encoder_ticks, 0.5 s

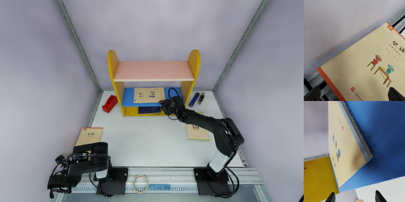R joints 32 102 64 10 -7 86, 430 -14 180, 69 56 -46, -34 -31 -89, 49. L joints 103 78 16 -2 51 36, 80 544 53, 70 46 -55, 67 -68 29, 85. Camera -126 65 894, 64 -1 -77, 0 -100 1
2414,3206,2779,2162,1972,3024,49,3219,2930,2235,2022,2625,2458,85

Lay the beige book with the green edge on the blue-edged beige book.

2375,3011,2588,2138,1872,2986,50,3221,2930,2231,2022,2635,2454,86
